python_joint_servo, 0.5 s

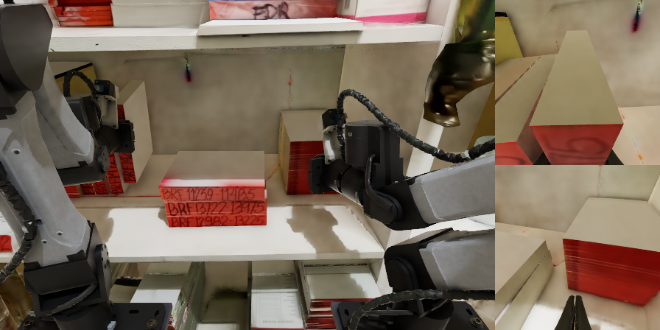R joints 24 47 4 28 10 2, 278 -137 137, 94 23 -26, 24 -97 1, 3. L joints 16 83 21 56 14 6, 387 298 178, 99 3 -11, 2 -100 -8, 32. Camera -244 3 424, 87 0 -49, 0 -100 -1
right.servo_j([0.419, 0.828, 0.066, 0.494, 0.167, 0.040])
right.gripper.move(0.003)
left.servo_j([0.283, 1.456, 0.363, 0.980, 0.250, 0.109])
left.gripper.move(0.032)

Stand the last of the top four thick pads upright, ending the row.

right.gripper.move(0.004)
left.servo_j([0.287, 1.480, 0.367, 0.936, 0.245, 0.105])
left.gripper.move(0.000)
